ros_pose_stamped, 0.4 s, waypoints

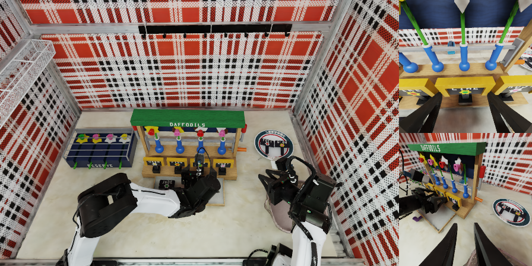R 255 -286 190, 79 51 -34, 53 -85 -2, 30. L 341 -67 96, 93 -6 -35, -7 -100 -1, 82. Camera -130 -72 877, 64 1 -77, 0 -100 -1
right_pose: {position: {x: 0.2551, y: -0.2864, z: 0.1896}, orientation: {x: -0.787, y: -0.222, z: -0.551, w: 0.166}}
right_gripper: {position: 0.0296}
left_pose: {position: {x: 0.3407, y: -0.0672, z: 0.0964}, orientation: {x: 0.821, y: -0.032, z: 0.570, w: 0.013}}
left_gripper: {position: 0.0815}

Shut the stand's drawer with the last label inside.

right_pose: {position: {x: 0.2551, y: -0.2864, z: 0.1895}, orientation: {x: -0.788, y: -0.222, z: -0.550, w: 0.166}}
right_gripper: {position: 0.0299}
left_pose: {position: {x: 0.2810, y: -0.0645, z: 0.1179}, orientation: {x: 0.825, y: -0.020, z: 0.564, w: 0.019}}
left_gripper: {position: 0.0544}
